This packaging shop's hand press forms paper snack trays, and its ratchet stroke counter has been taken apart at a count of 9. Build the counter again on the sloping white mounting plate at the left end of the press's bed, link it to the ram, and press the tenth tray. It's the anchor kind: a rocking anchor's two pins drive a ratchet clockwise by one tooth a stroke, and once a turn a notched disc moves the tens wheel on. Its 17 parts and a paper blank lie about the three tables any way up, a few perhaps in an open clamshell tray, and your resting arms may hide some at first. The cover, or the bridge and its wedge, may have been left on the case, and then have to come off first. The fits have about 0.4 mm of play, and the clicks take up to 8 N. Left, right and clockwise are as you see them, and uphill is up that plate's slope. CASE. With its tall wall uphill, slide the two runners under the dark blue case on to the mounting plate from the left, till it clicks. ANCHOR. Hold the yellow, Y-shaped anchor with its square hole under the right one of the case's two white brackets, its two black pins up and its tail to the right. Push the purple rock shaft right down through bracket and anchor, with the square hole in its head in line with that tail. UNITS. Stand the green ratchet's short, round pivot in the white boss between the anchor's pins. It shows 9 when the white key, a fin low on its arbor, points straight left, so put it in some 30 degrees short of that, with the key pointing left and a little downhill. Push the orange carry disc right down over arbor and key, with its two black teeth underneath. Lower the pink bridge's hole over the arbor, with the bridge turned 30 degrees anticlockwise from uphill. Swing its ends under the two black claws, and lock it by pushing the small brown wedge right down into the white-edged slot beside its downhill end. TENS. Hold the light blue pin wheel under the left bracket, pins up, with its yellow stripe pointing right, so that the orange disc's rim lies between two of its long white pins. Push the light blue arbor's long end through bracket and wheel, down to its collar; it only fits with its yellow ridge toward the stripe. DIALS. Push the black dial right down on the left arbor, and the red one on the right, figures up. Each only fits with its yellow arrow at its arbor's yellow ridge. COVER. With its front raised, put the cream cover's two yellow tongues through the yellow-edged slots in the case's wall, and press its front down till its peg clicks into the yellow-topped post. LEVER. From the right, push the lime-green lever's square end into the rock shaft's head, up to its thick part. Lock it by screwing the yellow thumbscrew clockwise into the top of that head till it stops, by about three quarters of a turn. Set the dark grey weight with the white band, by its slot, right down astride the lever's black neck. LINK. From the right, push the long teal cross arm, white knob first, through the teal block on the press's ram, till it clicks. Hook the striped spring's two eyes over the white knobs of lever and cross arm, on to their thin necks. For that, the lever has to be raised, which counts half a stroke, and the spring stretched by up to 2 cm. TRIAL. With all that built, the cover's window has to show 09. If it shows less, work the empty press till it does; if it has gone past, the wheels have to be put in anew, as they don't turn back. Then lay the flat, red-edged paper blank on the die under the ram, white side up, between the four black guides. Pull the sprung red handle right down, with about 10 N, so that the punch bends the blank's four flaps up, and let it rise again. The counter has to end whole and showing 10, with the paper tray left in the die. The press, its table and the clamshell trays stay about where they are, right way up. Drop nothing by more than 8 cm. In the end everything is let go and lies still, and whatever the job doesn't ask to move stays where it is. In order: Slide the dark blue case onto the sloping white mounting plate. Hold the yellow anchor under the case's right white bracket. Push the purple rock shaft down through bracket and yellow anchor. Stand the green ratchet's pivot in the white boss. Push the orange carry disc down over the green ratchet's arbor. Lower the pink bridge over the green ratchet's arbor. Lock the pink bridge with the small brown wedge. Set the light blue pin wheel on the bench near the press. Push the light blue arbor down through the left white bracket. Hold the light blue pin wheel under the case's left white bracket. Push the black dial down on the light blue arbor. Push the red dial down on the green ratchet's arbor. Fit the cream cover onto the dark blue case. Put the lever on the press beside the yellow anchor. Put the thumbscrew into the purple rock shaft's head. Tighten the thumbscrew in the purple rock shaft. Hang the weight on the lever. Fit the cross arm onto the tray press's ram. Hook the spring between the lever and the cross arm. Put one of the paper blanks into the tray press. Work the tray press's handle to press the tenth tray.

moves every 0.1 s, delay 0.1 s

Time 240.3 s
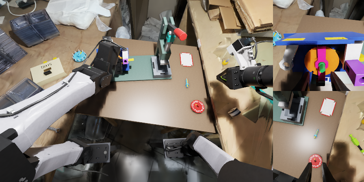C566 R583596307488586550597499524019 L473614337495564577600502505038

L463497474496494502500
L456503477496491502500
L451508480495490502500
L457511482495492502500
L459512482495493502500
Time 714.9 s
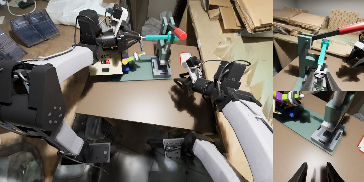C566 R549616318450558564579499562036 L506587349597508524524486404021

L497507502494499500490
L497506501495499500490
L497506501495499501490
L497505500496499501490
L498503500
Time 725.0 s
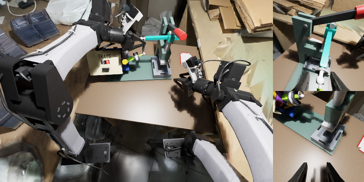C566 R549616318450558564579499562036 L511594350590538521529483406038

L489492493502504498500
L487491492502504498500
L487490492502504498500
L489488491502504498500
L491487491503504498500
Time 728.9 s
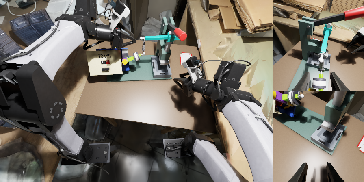C566 R549616318450558564579499562045 L501589349592535520526486405038

R517500525504510497536 L472508500494489507500
R522502533504513497516 L460508498493484510500
R525504536503515497509 L453504493493482511500
R526504537504516498500 L451498490494482511500
R523501534505514498500 L459497489494485509500
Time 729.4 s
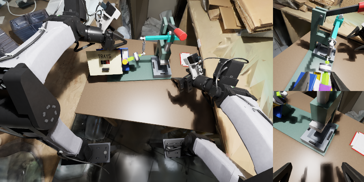C566 R554619325458559569584497554091 L488592350585543531542483411038

R523500533505514498500 L460501486493485509500
R523501533505514498500 L459505484492485509500
R521500529505513499500 L464506484493487508500
R521500530505513499500 L462503483493486508500
R522500531506514499500 L461503480494486509500
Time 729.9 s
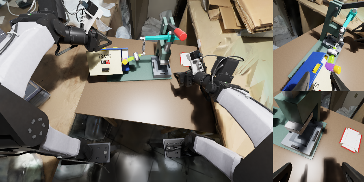C566 R561624333469560574591496542091 L473590346573552544559484421038

R520499528505512499500 L468503481494488508500
R521499528506513499500 L467503479494487508500
R521499530507513499500 L465505477493487508500
R518497527507511499500 L472506479493489507500
R519498526507512499500 L469506477493488507500
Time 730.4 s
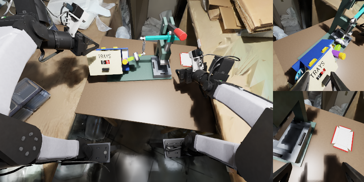C566 R566629340478559577595496530091 L459590340561559553572485433038

R521497528508513499500 L469506474493488508500
R523500529508514500500 L465507469492486508500
R523502528507515500500 L463506468492485509500
R523500528508515500500 L467507467491486508500
R523498527509515500500 L470509466491487508500
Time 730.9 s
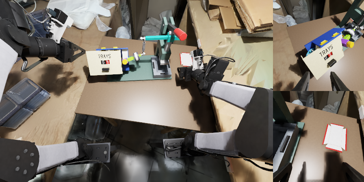C566 R572634345487558580598497518091 L446590332546567558584488447038

R521497526509514500500 L472510466491487507500
R520497525509513500500 L473511465491487507500
R519496524509512500500 L476509466491488507500
R518496523509512500500 L477509467491489507500
R517496520508511500500 L480509468491489506500
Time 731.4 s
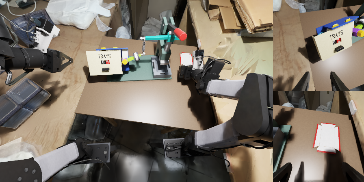C566 R577639350496556583600498506091 L436591321531573560592491462038

R516496519508510500500 L481511468491490506500
R515496518508509500500 L484510468491490505500
R514496517507509499500 L485510469491491505500
R512496515507508499500 L487509471492491504500
R511495514506507499500 L488510472492492504500
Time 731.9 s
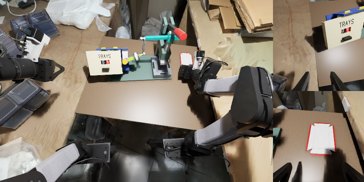C566 R580642352502555584600499498091 L429593312520579559597495475038

R508496512505505499500 L489509473492492504500
R505498510503504500500 L490509474492493504500
R504497510504503500500 L491508475493493503500
R504496510504503499500 L492508476493494503500
R504495510504503499500 L495507481494496502500
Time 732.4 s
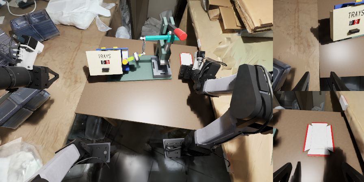C566 R581643353504554584600499495091 L425594305511582557599497484038

R504494510504503499500 L497507483494496502500
R504494510504503499500 L497507484494496502500
R504494510504503499500 L497507484495497502500
R504494508504502499500 L497506484495496501500
R503495505503502499500 L497506484495496501500
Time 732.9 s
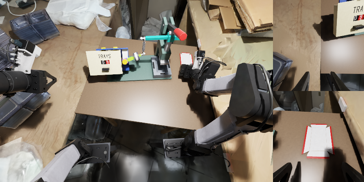C566 R582643354505553585600499494091 L423595301508583555599499488038

R502497503 L498506485495497501500
L498506486495497501500
L499505489496498501500
L499504492497498501500
L499504493497499501500
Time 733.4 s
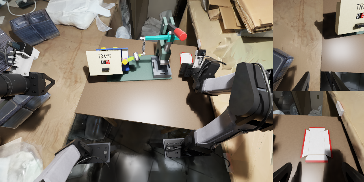C566 R582641356507551586600498492091 L422595299506584555600499491038

L499504493497499501500
L499503493497499501500
L499504493497499501500
L499503493497499501500
L500503493
L500503495
L501502497
L500502498
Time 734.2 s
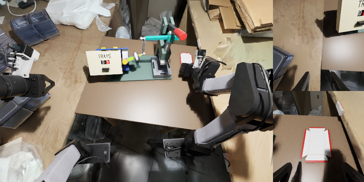C566 R582641356507551586600498492091 L422596298505585553600500492038

hold
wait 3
R501500502
R502500504501501500500
R502502508
R502505510502501501500
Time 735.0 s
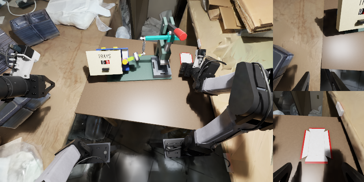C566 R583642356507551586600498492091 L422596297505585552600500492038

R502506512
R502505513503502501500
R502503512503501500500
R502502511503501500500
R503499508503501500500
